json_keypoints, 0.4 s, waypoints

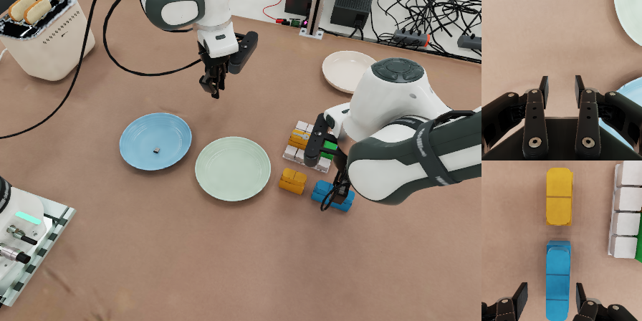R 299 -183 71, -1 -2 -100, 100 -9 -1, 58. L 483 183 109, 1 0 -100, -99 11 -1, 34. Camera -98 -70 719, 52 17 -84, 31 -95 0
{"right": {"points": [300.9, -181.2, 191.2, 260.7, -179.5, 71.7, 338.1, -186.6, 70.8]}, "left": {"points": [482.5, 183.5, 229.3, 456.3, 185.9, 109.1, 510.2, 180.2, 109.5]}}

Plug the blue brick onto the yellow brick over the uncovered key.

{"right": {"points": [307.8, -178.1, 162.0, 268.4, -175.3, 42.1, 346.1, -182.5, 41.8]}, "left": {"points": [482.2, 183.8, 229.4, 456.1, 186.7, 109.3, 509.4, 181.0, 109.5]}}
